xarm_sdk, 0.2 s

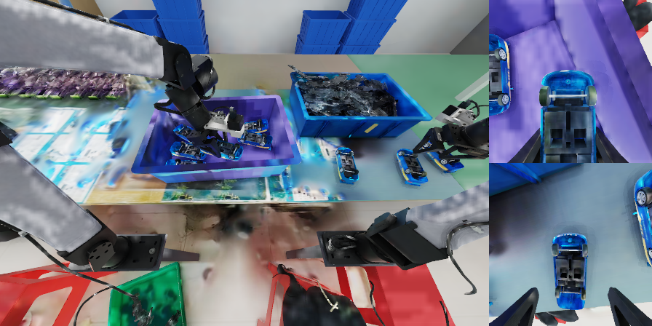R 250 -590 91, 19 3 -98, -24 -97 -7, 77. L 262 62 106, -19 -43 -88, -94 34 3, 50. Camera -23 -1 458, 55 -1 -84, -2 -100 1
right.set_servo_cartesian([250.2, -589.8, 90.5, -175.8, -10.2, -14.7])
right.set_gripper_position(714)
left.set_servo_cartesian([262.2, 61.8, 106.2, 177.9, -27.7, -109.1])
left.set_gripper_position(461)

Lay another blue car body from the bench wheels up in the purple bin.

right.set_servo_cartesian([249.8, -588.8, 91.5, -174.2, -10.8, -15.9])
right.set_gripper_position(724)
left.set_servo_cartesian([261.1, 59.7, 110.1, 178.9, -27.8, -110.5])
left.set_gripper_position(332)
